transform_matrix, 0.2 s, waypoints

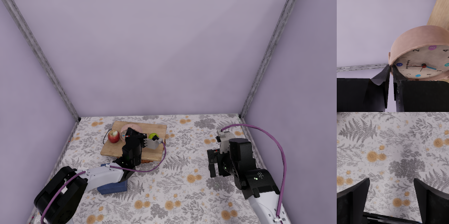R 262 -268 235, 72 13 -68, 18 -98 0, 76. L 472 127 215, 99 4 -10, -10 2 -99, 5. Camera -75 -62 885, 71 0 -71, -2 -100 -1
right matrix: 0.673 0.180 0.717 0.262 0.121 -0.984 0.134 -0.268 0.729 -0.003 -0.684 0.235; gripper: 0.076
left matrix: 0.035 -0.099 0.995 0.472 -0.999 0.019 0.037 0.127 -0.023 -0.995 -0.098 0.215; gripper: 0.005

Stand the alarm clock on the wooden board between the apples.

left matrix: 0.026 -0.119 0.993 0.471 -1.000 0.003 0.026 0.128 -0.006 -0.993 -0.119 0.209; gripper: 0.020
